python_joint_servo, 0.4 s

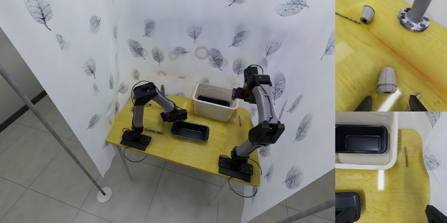R joints 16 77 99 -85 8 13, 269 -272 309, 45 0 -89, 2 -100 1, 92. L joints -57 100 47 -41 -52 -107, 251 201 45, 63 47 -61, 68 -71 16, 50. Camera -570 -74 998, 65 21 -73, 31 -95 0
right.servo_j([0.278, 1.339, 1.726, -1.490, 0.133, 0.232])
right.gripper.move(0.092)
left.servo_j([-0.987, 1.739, 0.813, -0.714, -0.902, -1.871])
left.gripper.move(0.050)

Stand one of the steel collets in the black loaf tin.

left.servo_j([-0.944, 1.768, 0.760, -0.572, -0.904, -1.797])
left.gripper.move(0.049)
